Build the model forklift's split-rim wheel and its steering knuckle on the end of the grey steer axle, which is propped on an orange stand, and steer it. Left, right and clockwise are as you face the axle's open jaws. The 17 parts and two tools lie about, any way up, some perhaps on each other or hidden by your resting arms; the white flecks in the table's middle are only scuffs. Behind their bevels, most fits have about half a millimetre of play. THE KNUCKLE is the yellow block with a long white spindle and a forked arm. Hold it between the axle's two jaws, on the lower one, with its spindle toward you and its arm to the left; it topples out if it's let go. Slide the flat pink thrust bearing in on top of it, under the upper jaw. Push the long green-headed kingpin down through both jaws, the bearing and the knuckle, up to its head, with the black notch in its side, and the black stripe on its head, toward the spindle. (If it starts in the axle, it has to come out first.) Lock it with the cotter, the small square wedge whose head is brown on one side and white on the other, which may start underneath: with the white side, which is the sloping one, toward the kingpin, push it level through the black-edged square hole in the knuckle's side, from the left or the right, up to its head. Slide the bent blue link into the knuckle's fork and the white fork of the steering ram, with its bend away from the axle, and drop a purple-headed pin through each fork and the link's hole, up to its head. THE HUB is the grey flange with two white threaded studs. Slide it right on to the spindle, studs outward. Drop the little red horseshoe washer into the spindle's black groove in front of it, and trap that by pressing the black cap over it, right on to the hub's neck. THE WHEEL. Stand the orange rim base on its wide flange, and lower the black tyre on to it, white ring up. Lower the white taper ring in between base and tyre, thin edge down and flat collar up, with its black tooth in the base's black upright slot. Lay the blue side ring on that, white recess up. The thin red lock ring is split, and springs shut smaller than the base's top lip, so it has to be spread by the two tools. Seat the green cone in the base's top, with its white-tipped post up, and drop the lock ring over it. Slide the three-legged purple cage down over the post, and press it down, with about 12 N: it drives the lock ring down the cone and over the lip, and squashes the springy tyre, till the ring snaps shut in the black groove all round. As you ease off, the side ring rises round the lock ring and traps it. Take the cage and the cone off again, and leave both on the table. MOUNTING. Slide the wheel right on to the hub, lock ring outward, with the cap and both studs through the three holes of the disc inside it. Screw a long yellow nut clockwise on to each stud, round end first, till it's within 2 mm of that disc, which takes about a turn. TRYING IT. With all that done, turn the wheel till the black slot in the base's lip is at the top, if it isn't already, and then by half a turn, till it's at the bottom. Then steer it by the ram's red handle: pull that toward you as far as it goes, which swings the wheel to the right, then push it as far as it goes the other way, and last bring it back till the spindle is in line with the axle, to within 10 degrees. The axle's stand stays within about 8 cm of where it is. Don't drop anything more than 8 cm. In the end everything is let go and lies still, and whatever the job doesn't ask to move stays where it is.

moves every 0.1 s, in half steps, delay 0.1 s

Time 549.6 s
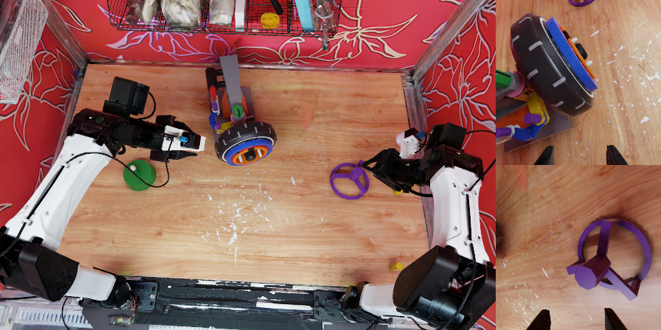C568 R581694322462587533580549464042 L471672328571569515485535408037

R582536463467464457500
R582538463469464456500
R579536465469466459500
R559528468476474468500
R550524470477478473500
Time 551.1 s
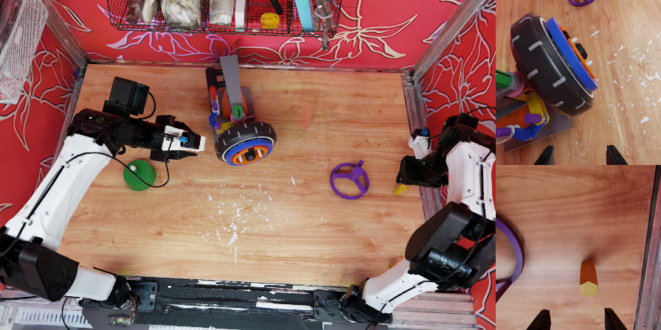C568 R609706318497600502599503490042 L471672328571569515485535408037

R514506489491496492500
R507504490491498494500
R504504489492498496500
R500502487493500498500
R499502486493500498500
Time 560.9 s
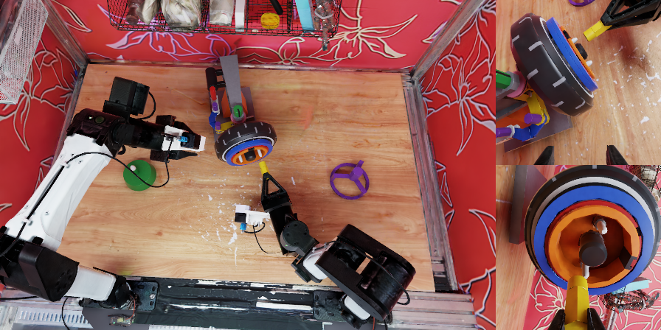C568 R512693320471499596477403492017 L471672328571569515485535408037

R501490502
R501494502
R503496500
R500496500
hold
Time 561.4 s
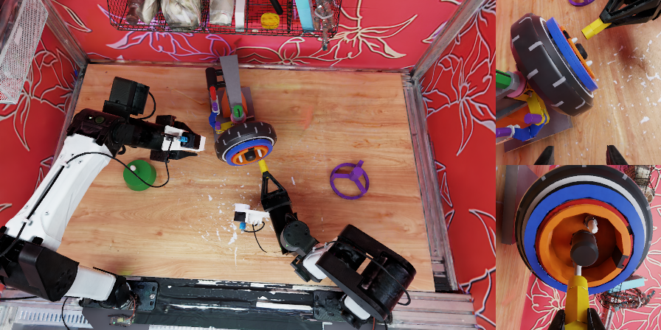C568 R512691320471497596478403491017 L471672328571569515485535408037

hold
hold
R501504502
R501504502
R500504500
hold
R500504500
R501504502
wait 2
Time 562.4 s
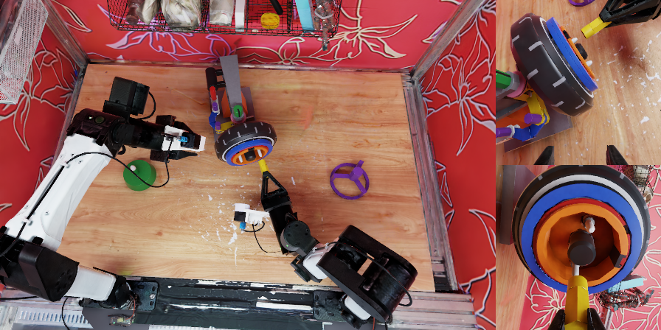C568 R512691320471497596478403490017 L471672328571569515485535408037

hold
R504502505498500501490
R506504511
R504502509498500504490
R501502512
R497504512
R497506510
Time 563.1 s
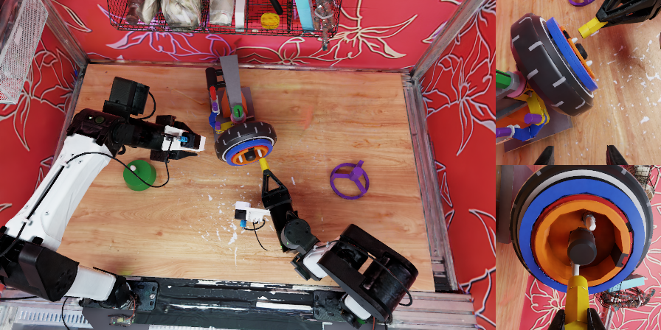C568 R513691321471497596478403490017 L471672328571569515485535408037

R500510507
R500514503
R501514502
R501514502
R501514502
R501514502
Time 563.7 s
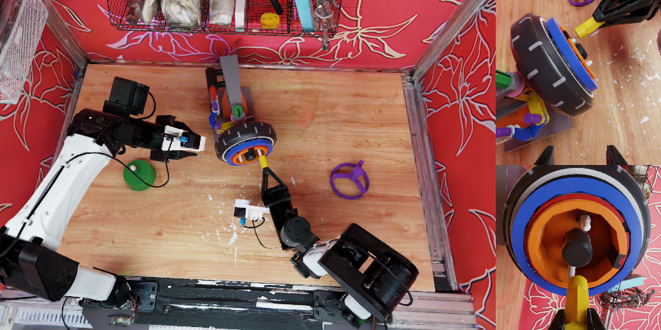C568 R512690322471496596480403490017 L471672328571569515485535408037

R500512500
R500508500
hold
hold
hold
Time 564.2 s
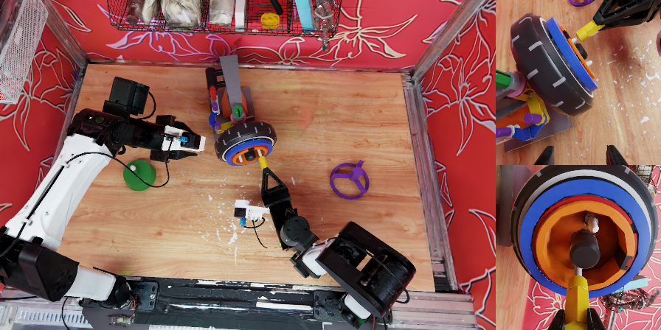C568 R512692322471498596480402492017 L471672328571569515485535408037

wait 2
R498500507
R496502515
R494500522
R491494524
R491494517
R489498516
R491502514
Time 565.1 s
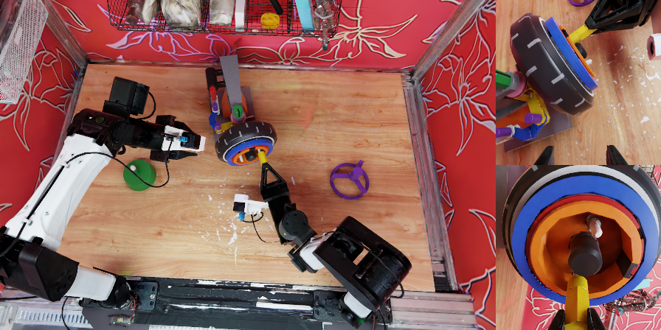C568 R512691326471497596480402491017 L471672328571569515485535408037

R492502516
R493500518
R493498518
R492500513
R494500509
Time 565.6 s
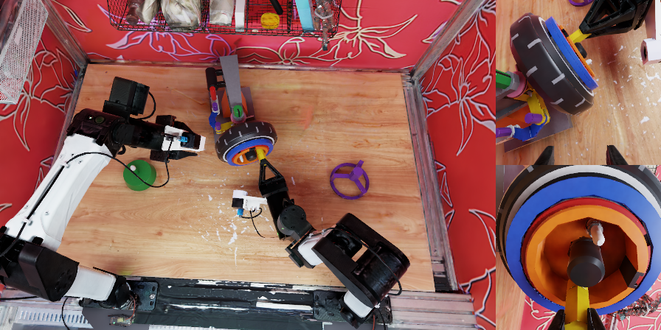C568 R511691329471497596480402491017 L471672328571569515485535408037

R496500505
R498500504
R497500502
R497500502
hold
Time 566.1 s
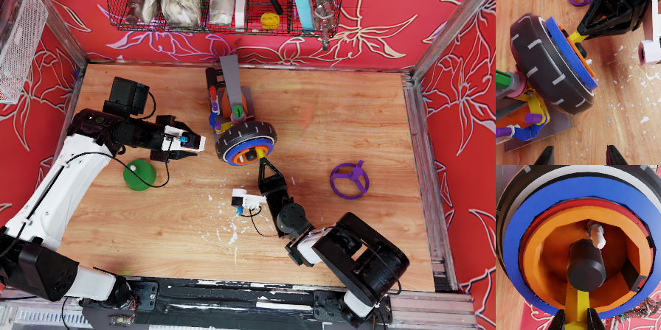C568 R510691329471498596480402491017 L471672328571569515485535408037

hold
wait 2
R498500504
R498498507
R498498507487498542490
R498500504474496585490
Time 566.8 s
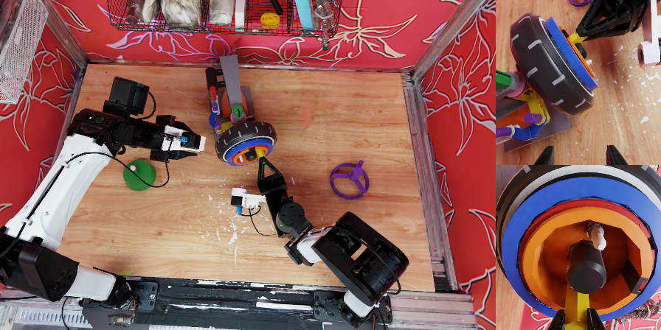C568 R510691330471498596481402492017 L471672328571569515485535408037

R498498504464494618490
R498498504457494635490
R498496504454494645490
R498494504454494651490
R498494501453494653490
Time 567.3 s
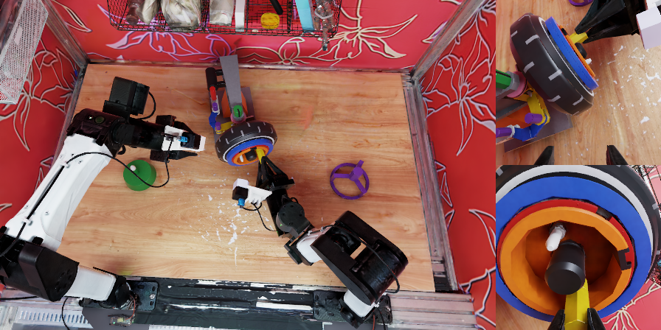C568 R511692330471499596547413514017 L471672328571569515485535408037

R498494501453494653490
R498494501452494655490
R498494501452496655490
R501494502452496655490
R501494502452496655490
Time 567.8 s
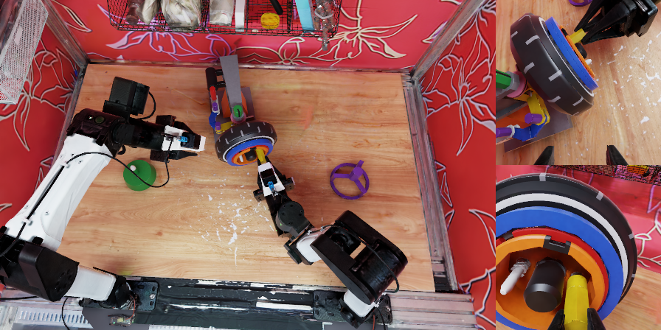C568 R510693331470501595595490530017 L471672328571569515485535408037

R501492502452496655490
R503494500453496653490
R503494500453496653490
R503492500453496653490
R503492500453496653490
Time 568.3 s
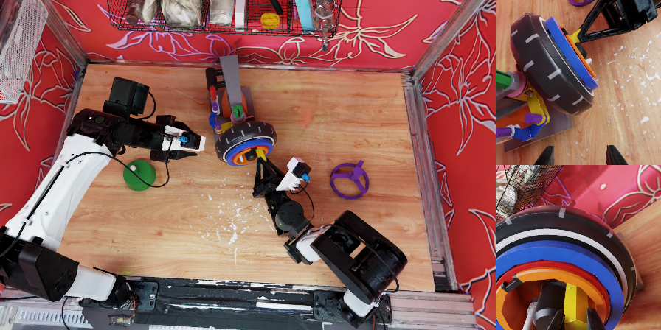C568 R510693331468501595562576520017 L471672328571569515485535408037

R503492500453498653490
R504492499453498653490
R504492499453498653490
R504492499466498611490
R504494499479498569490
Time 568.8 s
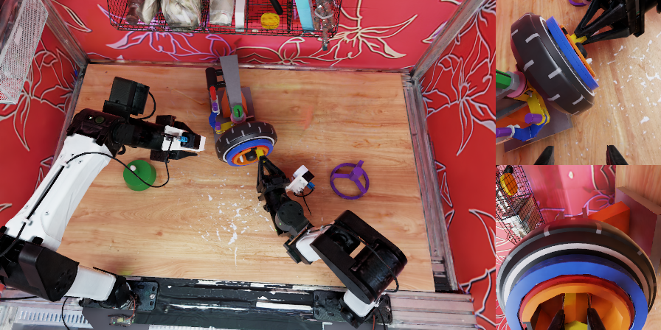C568 R509693331467500595485599495017 L471672328571569515485535408037

R504494499491500534490
R506494498498502517490
R506494498500502507490
R506494498
R504494499
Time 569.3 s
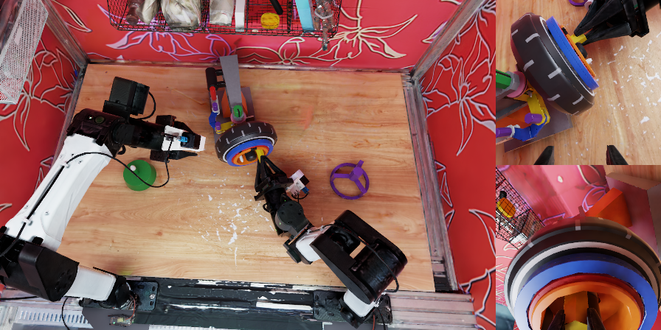C568 R509693331467500594457589485017 L471672328571569515485535408037

R503494498
R503494498
R503496498
R503496498
R503498498
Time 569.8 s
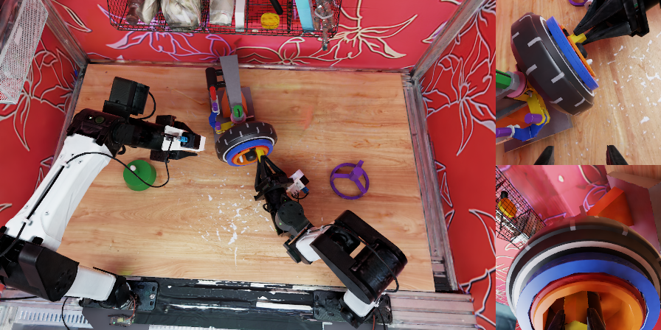C568 R509693331467499594456589486017 L471672328571569515485535408037

hold
hold
hold
hold
hold
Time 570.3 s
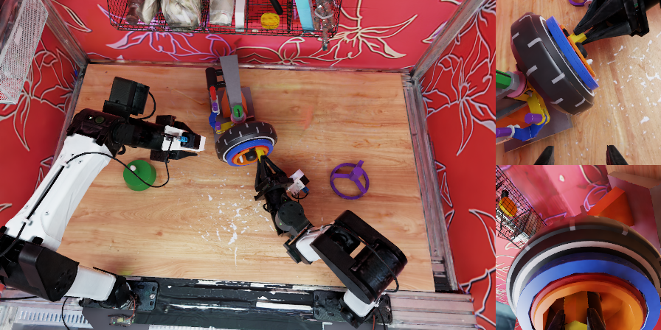C568 R509692331467499594457589486017 L471672328571569515485535408037

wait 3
R503500498500500500521
R503500498500500500521
R502500499498500501517
R495498504
R495498504
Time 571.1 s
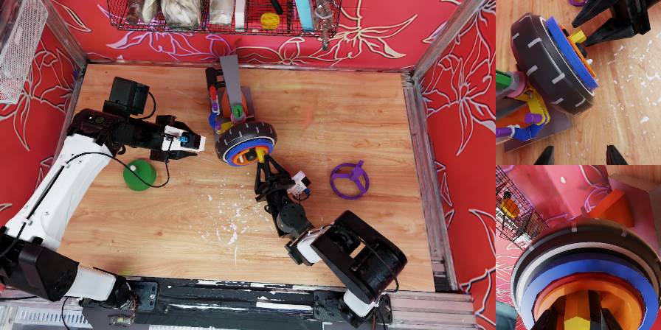C568 R510693330468498595457589487037 L471672328571569515485535408037

R495498504
R496498498
R497500492
R498500487
R500504490513500458500
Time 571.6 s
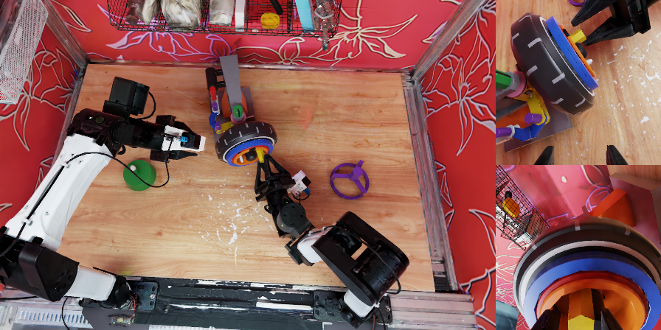C568 R510692330468498595457589487037 L471672328571569515485535408037

R500508490525502413500
R500510493537504377500
R500508493544504359500
R500508493546504349500
R498508491548504345500
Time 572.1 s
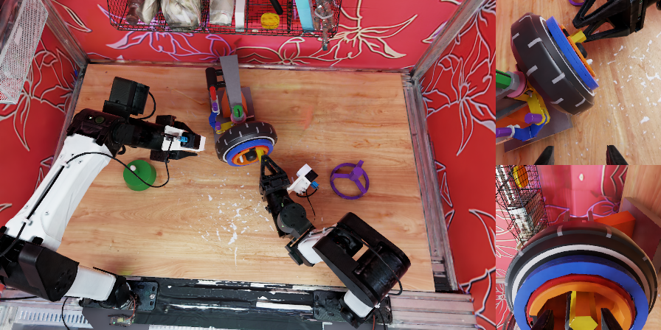C568 R511692330469498595508600504037 L471672328571569515485535408037

R498508491549504343500
R498508494549504340500
R498508494549504340500
R497508492551504338500
R497508492549504340500
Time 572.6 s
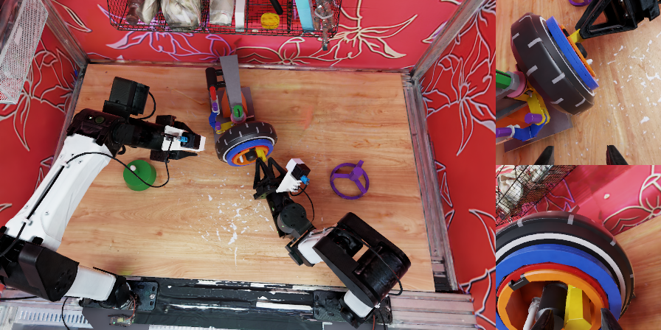C568 R511691330470499595583549527037 L471672328571569515485535408037

R498508494549504340500
R498508494549504340500
R498508494550504341500
R497508492550504341500
R498508494550504341500
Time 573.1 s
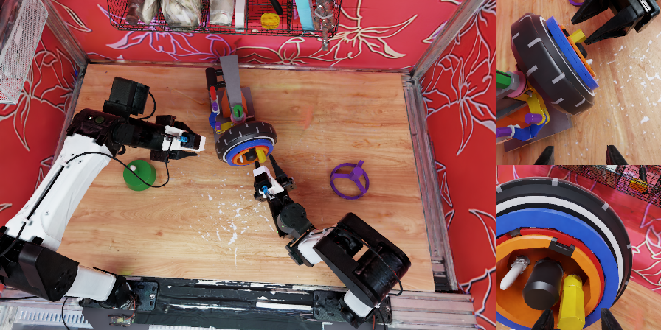C568 R511691330471498596585454525037 L471672328571569515485535408037

R498508494536504385500
R498508494521502429500
R498508494509500463500
R498508494504498482500
R498508494501498492500
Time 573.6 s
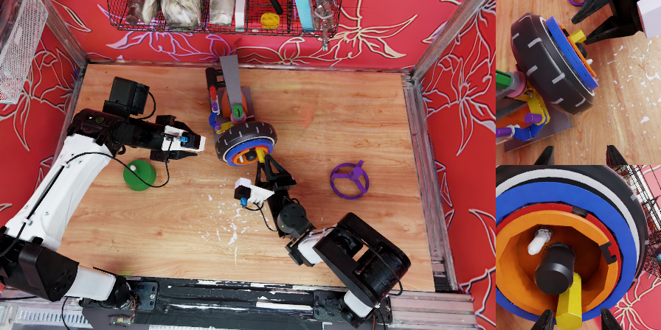C568 R511691330471498596546412512037 L471672328571569515485535408037

R498508494
R498508494
R496506495
R498502497
hold
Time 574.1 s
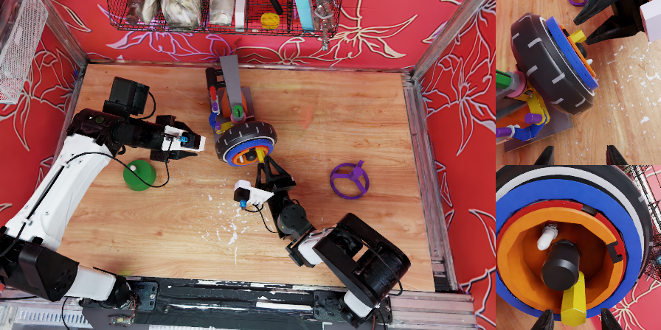C568 R511691329471498596543410512037 L471672328571569515485535408037

hold
hold
R499502506500500500500
R497504512500500497500
R496504518
R495502516
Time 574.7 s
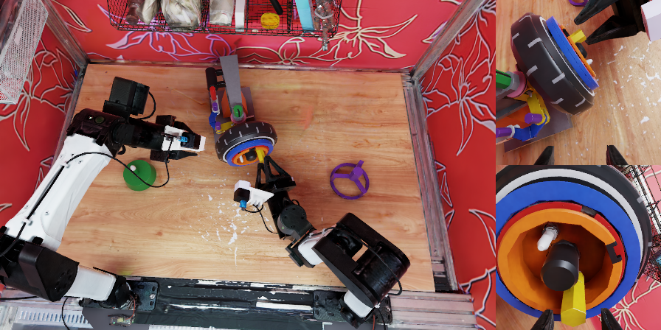C568 R511692329471498596543410512037 L471672328571569515485535408037

R494498515500500497495
R496498511500500497495
R497500510500502497494
R497502510500502497494
R497502510500502497494
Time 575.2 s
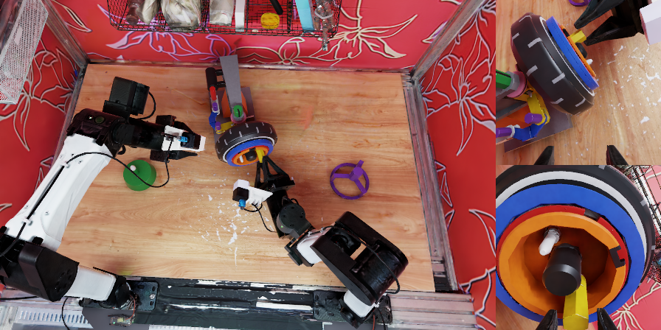C568 R510691330470498595543410511030 L471672328571569515485535408037

R499502508500500497494
R502502506500500497494
R502504503499500498494
R498504501499500498494
R498502501499500498494
